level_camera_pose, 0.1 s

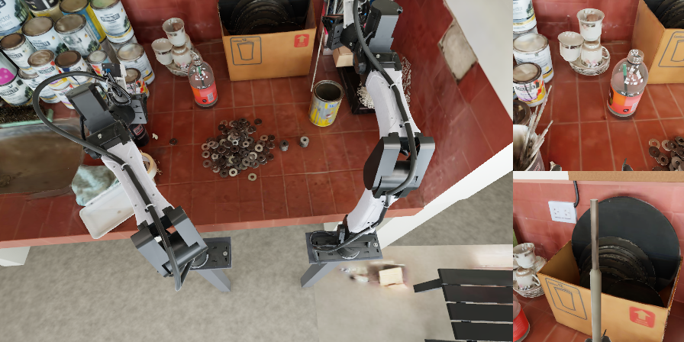R 182 495 733, -50 12 85, 86 5 50, 3. L -325 573 534, 6 38 92, 100 -5 -4, 33. Camera 902, -1 88 47, 100 2 0
R546624433450512585586505550003 L419643384506538592600495496033

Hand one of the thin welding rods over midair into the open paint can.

R549620433453510587588501548000 L411649384495543590600498506034
